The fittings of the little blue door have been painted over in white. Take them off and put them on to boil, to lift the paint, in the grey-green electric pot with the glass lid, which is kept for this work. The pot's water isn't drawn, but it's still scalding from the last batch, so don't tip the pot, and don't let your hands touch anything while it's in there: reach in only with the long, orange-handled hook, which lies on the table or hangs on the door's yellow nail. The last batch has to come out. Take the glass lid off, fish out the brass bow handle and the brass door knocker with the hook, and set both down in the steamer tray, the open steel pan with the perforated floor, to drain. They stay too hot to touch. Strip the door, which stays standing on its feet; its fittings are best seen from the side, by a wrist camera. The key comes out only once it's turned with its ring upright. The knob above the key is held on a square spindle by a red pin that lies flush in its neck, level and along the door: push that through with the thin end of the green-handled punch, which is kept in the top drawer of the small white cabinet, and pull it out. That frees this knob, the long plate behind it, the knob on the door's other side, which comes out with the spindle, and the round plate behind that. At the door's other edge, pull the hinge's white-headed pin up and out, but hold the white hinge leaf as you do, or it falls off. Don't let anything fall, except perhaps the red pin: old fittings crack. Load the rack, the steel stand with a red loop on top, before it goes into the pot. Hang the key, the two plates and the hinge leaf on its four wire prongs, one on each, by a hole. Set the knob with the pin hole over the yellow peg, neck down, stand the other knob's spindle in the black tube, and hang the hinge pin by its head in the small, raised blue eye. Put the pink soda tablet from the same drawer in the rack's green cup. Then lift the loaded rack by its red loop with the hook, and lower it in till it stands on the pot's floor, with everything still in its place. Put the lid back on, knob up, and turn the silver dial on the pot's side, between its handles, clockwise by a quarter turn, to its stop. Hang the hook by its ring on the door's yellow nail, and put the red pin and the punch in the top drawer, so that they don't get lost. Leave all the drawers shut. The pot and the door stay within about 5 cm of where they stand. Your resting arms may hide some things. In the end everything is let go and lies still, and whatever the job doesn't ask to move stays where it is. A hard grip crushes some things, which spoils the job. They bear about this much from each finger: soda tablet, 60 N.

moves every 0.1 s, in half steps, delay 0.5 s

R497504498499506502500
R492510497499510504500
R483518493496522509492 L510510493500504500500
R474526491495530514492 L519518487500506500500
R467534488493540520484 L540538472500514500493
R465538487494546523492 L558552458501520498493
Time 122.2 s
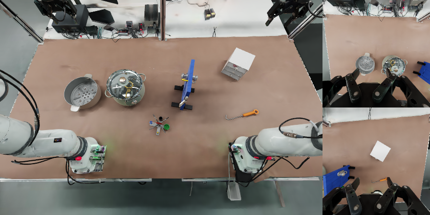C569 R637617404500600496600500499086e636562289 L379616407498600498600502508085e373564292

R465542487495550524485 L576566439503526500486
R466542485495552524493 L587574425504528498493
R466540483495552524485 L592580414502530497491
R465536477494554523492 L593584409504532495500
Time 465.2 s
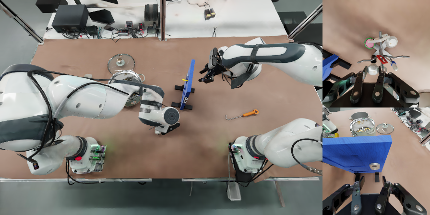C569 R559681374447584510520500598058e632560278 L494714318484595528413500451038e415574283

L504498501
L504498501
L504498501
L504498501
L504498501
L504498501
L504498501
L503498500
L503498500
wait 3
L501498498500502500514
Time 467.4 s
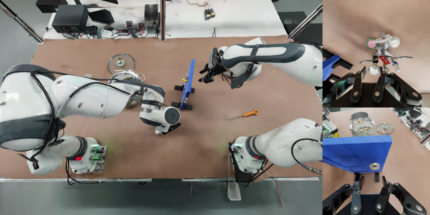C569 R558681374447584510520500598058e632560278 L495714319485595528413500451046e416574284

L494502495
L494500498
L496486499
L497472500
L497454500
L497438500
L496414502
L495398504498498499500
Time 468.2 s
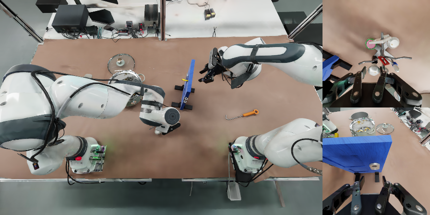C569 R558681374447584510519500598058e632560278 L495714318485595528413500452046e416574283

L492398521491490491500
L491404540487482483500
L486414567483474473500
L483424584479470468500
L486430591478468462500
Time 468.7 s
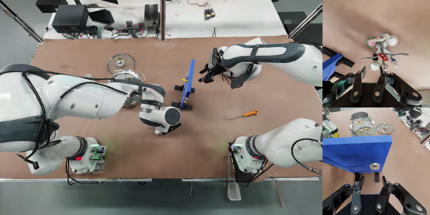C569 R558681374447584510519500598058e632560278 L495708319485594530412501452046e413572282

L489434593478466459500
L500438592478466459500
L509440590478466459500
L523448588477468461506
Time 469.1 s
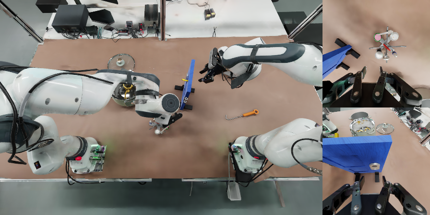C569 R558681374447584510519500598058e632560278 L496694327490596526417506445046e405568281

L536452590478468462506
L554458593475468462510
L568468596474468464505
L584484598471468464505
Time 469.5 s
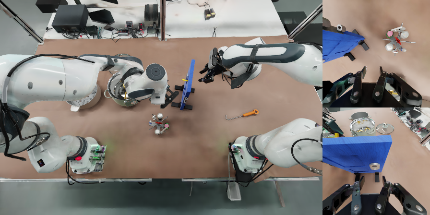C569 R558681374447584510519500598058e632560278 L495686343505599515430514430046e398566283

L597498598469468465500
L609510591467468464500
L617516587464468464500
L614516578466472465500
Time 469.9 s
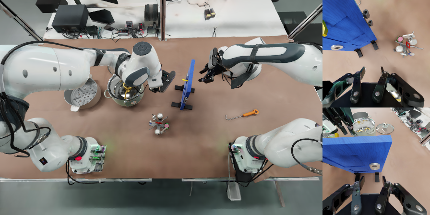C569 R558681374447584510519500598058e632560278 L497679356521598507446517418054e397566286

L610512570468474469500
L592506557474480474500
L576498545478484476500
L554492527483488483500
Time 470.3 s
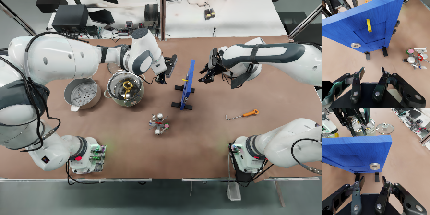C569 R558681374447584510519500598058e632560278 L508678369536593499464513408057e402572296

L535486516487492488500
L524482508490494490500
L519480504491496491500
L516482502493496493500
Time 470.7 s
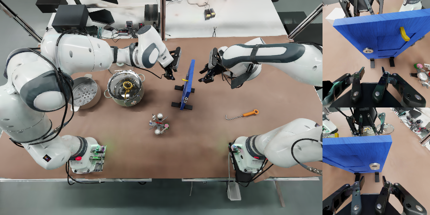C569 R558681374447584510519500598058e632560278 L520683378547588492476504403057e409581306

L513486502493496493500
L513486502493496493500
L513488502493496493500
L513488502493496493500
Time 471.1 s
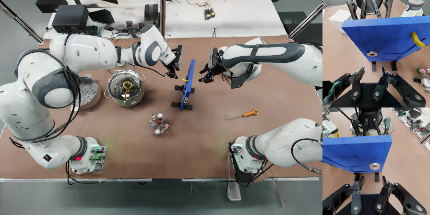C569 R558681374447584510519500598058e632560278 L524683381550586491478502402057e411584310

L513488502493496493500
L513488502493496493500
L512488504493496493500
L510490503495496494500
L508494503
L506496502
L506496502
L506496502
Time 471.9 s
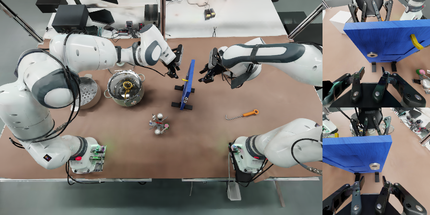C569 R558681374447584510519500598058e632560278 L525682381551585490479501402057e411584310

L506498502
hold
hold
hold
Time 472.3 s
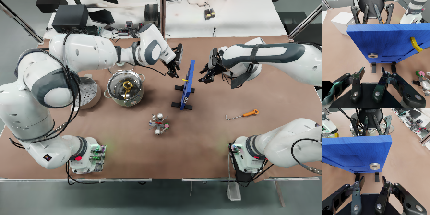C569 R558681374447584510519500598058e632560278 L525681381552585490480500402057e411584310

hold
hold
L508506499
L520514497
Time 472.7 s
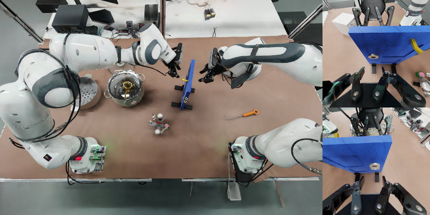C569 R558681374447584510519500598058e632560278 L526681381553584490481500402057e411584310

L531522495
L539528494
L533524499
L533522499
L530518502
L530514502
L528512503
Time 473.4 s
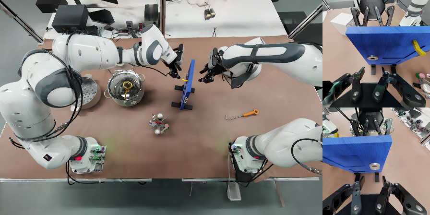C569 R558681374447584510519500598058e632560278 L528683380554583488480499402057e412586311

L525512503505496504500
L522512504505496504500
L521512505505496504500
L521514505505496504500
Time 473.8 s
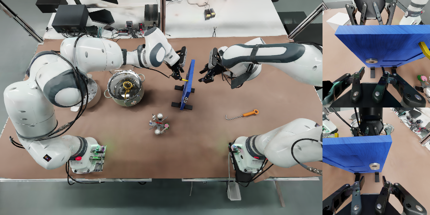C569 R558681374447584510520500598058e632560278 L532686379554583487479498402057e414589312

L515512506506496505500
L510510507506496505500
L505506506506496505500
L504506505506496505500
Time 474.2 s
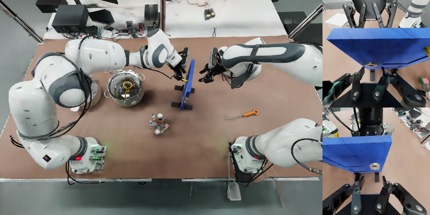C569 R558681374447584510520500598058e632560278 L535687378555583486479498402057e416591313

L503504507506496505500
L503504507505496506500
L503504507505496506500
L502506504505496506500
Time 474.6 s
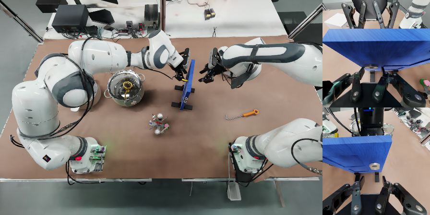C569 R558681374447584510520500598058e632560278 L537688378555582486479497402057e417593313

L502506504505498506500
L500508503505498506500
L499508504505498506500
L499506504505498506500
L499506504505498506500
L499506504505498506500
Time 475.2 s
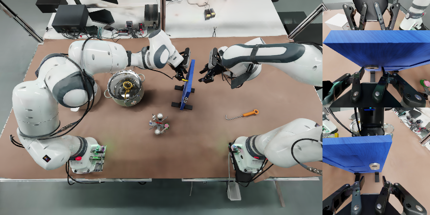C569 R558681374447584510519500598058e632560278 L538688378555582486479497402057e417593313

L499506504505498506500
L499506504505498506500
L500506503506498505500
L500504503505498504500
L499504504
L496504505
L495504506
L495502506
L495502506
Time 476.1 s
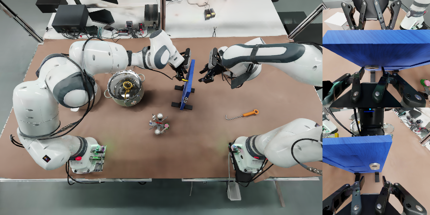C569 R558681374447584510519500598058e632560278 L538688378554583487480498402057e418593313

L495502506
L495502506
L495502506
L496502505
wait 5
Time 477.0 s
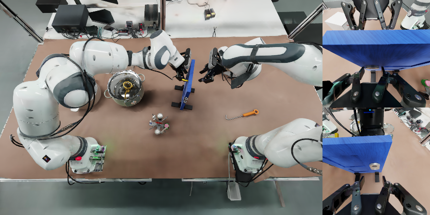C569 R558681374447584510519500598058e632560278 L538688379554584488480499402057e418593313

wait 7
L498500499500500500460
L498500499500500500460
L498500499500500500460
L499502494500500500460
L499500494500500500460
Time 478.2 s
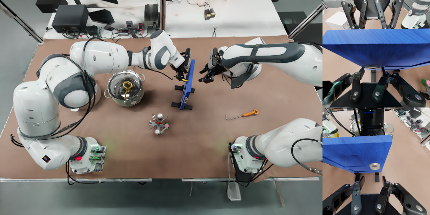C569 R558681374447584510519500598058e632560278 L538688379553584489480499402057e418593313

L500500497500500500460
L498500496
L498500496
L498500496
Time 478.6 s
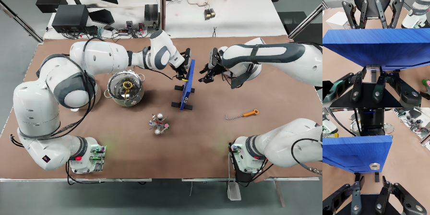C569 R558681374447584510519500598058e632560278 L538688379553584489481500402044e418593313

L498500496
L492500497
L487500498
L481498499
L476498500
L467498501
L459496502
L452494505
L450492504
L456486503
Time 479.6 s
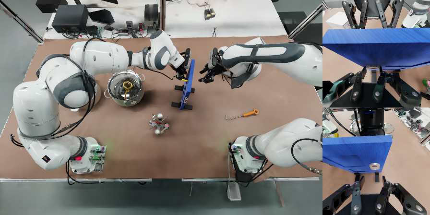C569 R558681374447584510519500598058e632560278 L538688379553584490481500402044e418593313

L466480500
L479480495499504494490
L480480493499504494490
L482482494499504494490
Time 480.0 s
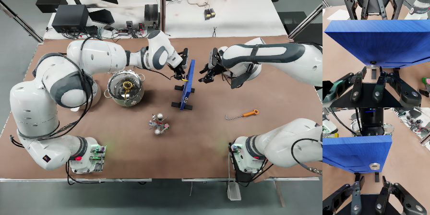C569 R558681374447584510519500598058e632560278 L533689381552585490482500402044e416591313

L479482495499504494490
L481480496499504494490
L486480495499504494490
L490482493499504494490
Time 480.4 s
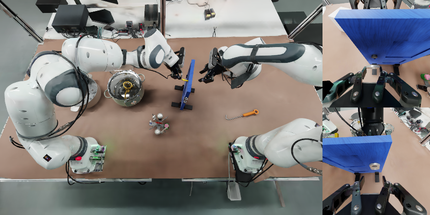C569 R558681374447584510519500598058e632560278 L529689382552585491483500402044e414589313

L496482492497506493490
L496484492497506493490
L497484493497506493490
L497484493497504493490
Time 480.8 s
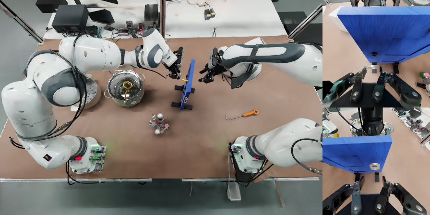C569 R558681374447584510519500598058e632560278 L526689382551585491483500402044e413588312

L497484493497504493490
L499484492497504493490
L499484492497504493490
L497484493497504493490
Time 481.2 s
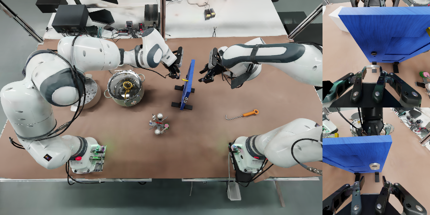C569 R558681374447584510519500598058e632560278 L526688382551586491482500402044e412587312

L497484493497504493490
L497484493497504493490
L499486494499504494490
L500488493497502493490
L500488493496502495490
L500488493496502495490
L502488494498502496490
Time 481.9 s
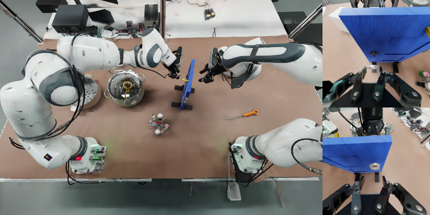C569 R558681374447584510519500598058e632560278 L525688382551585490482500402044e412587313

L502488494498502496490
L502488494498502496490
L502488494498502496490
L501488496498502496490
L499488494
L499492494
L499494494
L498496496
L498498496
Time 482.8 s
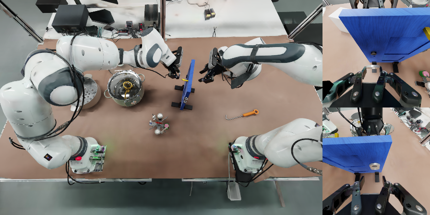C569 R558681374447584510519500598058e632560278 L525688382552585490481500402044e412587312

L488498482496498499490
L481498469494496501490
L471496452495492504490
L462494440495488506490
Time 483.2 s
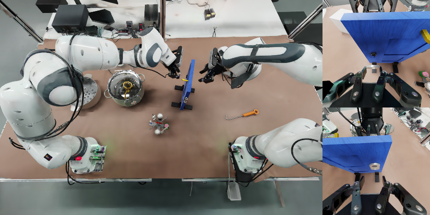C569 R558681374447584510519500598058e632560278 L526687382552585490481500402044e411587312

L454492427496484509490
L449492416495480511490
L454492424497482510490
L450492422497480510490
L447494422497480510490
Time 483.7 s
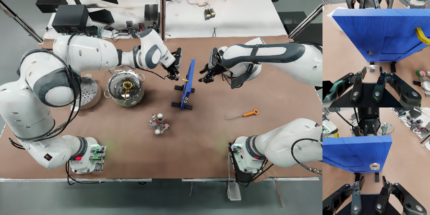C569 R558681374447584510519500598058e632560278 L523687378551585489482498402044e410584310

L443496419498478513490
L453494439500482510490
L453494439500482510490
L449494438501482513490
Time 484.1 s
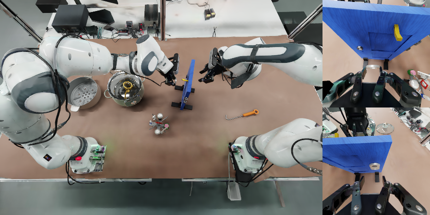C569 R558681374447584510519500598058e632560278 L517687367547588490489495401044e407577303

L444494430501480513490
L455494446502484511490
L454492444503484512490
L452492440503482512490
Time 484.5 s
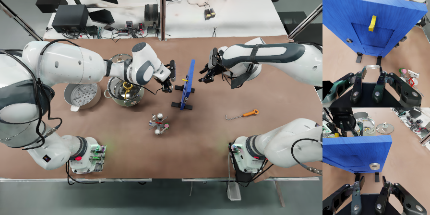C569 R558681374447584510519500598058e632560278 L511687355544590492497493400044e403571295

L448492432502480514490
L459490448503484510490
L458488445503484510490
L455488443505484511490
